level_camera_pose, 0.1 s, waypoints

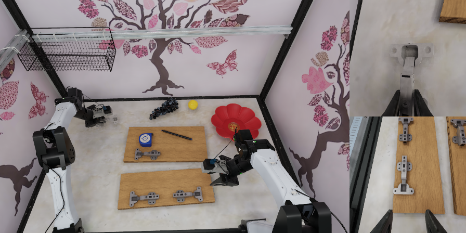R 131 746 309, -64 76 -5, -8 0 100, 44. L -383 827 660, 41 84 36, 21 30 -93, 18. Camera 891, -1 77 63, 100 1 0
R533686327436576495492500600044 L404707415541584536521530407018

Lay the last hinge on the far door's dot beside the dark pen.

R533686327435576495493500600044 L404708415542583536521530407000
